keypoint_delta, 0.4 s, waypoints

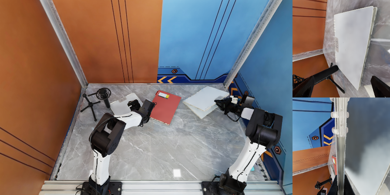R 477 804 616, -53 41 74, 24 91 -34, 9. L -93 806 565, -43 53 73, 30 85 -43, 94. Camera 890, 0 77 63, 100 0 0

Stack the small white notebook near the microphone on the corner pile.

R499499502501505498499495502 L489536506494503495495495500
